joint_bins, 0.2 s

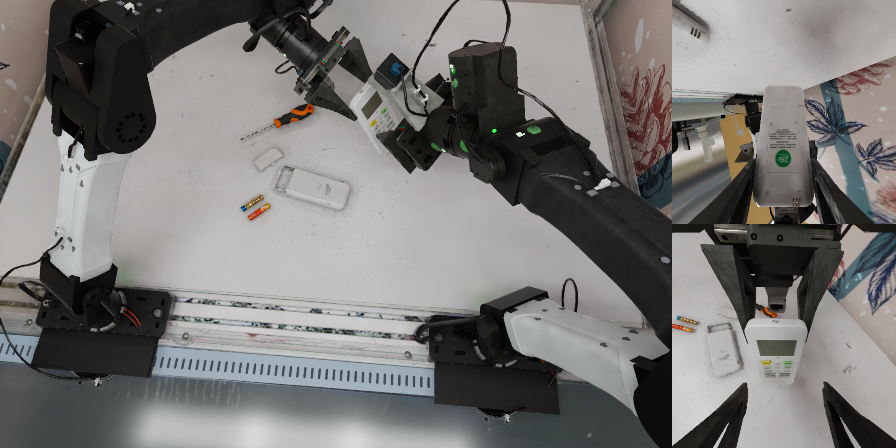R joints 26 64 42 -19 -11 -30, 287 -130 169, 58 50 -64, 78 -56 27, 74. L joints -32 130 115 -65 64 -87, 316 -73 172, -41 -80 -44, 81 -54 23, 54. Camera -112 -70 700, 39 3 -92, 8 -100 0

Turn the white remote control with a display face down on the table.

125 129 133 118 135 143 203 125 129 135 123 113 151 108
